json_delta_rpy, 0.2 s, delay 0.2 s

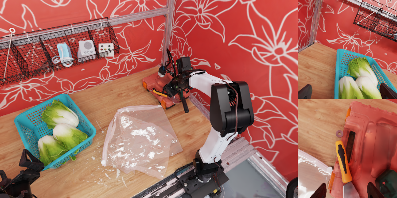R 407 -381 134, 61 10 -79, 31 -94 13, 58. L 284 293 214, 99 15 -2, 15 -92 36, 94. Camera -88 2 742, 59 -32 -75, -47 -88 1

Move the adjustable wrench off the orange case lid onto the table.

{"right": {"position": {"x": 5.4, "y": -4.1, "z": -0.8}, "rotation": {"roll": -0.1, "pitch": 2.0, "yaw": 1.8}, "grip": 0.53}}
